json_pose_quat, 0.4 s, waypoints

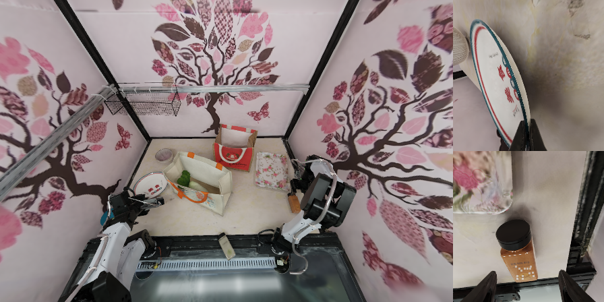R 220 -468 81, -20 -1 -98, -17 -99 4, 68. L 221 376 60, 66 10 -74, -74 -10 -67, 3. Camera -57 -59 799, 64 -2 -77, -3 -100 0
{"right": {"position": [0.220, -0.468, 0.081], "rotation": [0.013, 0.991, -0.086, -0.100], "gripper": 0.068}, "left": {"position": [0.221, 0.376, 0.060], "rotation": [0.273, -0.705, 0.611, -0.232], "gripper": 0.003}}

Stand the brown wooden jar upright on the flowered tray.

{"right": {"position": [0.196, -0.456, 0.073], "rotation": [-0.014, 0.984, -0.082, -0.155]}, "left": {"position": [0.230, 0.378, 0.071], "rotation": [0.292, -0.701, 0.601, -0.251], "gripper": 0.000}}
